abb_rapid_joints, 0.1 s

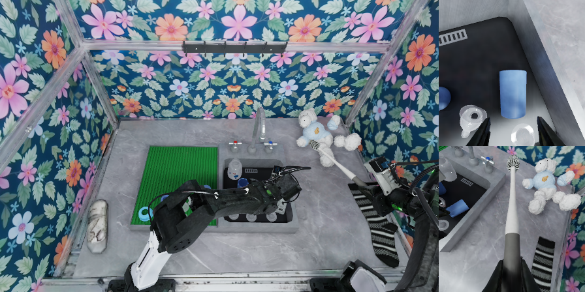R joints -40 51 56 -61 -40 -58, 230 -354 245, 72 22 -66, 44 -88 19, 19. L joints -62 119 86 -26 -19 -38, 282 -115 72, 49 -28 -82, -36 -93 9, 51. Camera -116 86 856, 63 -2 -77, -1 -100 1
T_ROB_R: MoveAbsJ [-40.4,50.6,55.8,-60.6,-40.4,-58.3], vmax, fine, tool0;
T_ROB_R: g_MoveTo 18.8;
T_ROB_L: MoveAbsJ [-62.5,119.4,85.9,-25.8,-18.5,-37.7], vmax, fine, tool0;
T_ROB_L: g_MoveTo 50.7;

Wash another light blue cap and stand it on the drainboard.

T_ROB_R: g_MoveTo 0.0;
T_ROB_L: MoveAbsJ [-62.4,119.6,85.8,-25.2,-18.5,-37.6], vmax, fine, tool0;
T_ROB_L: g_MoveTo 51.7;
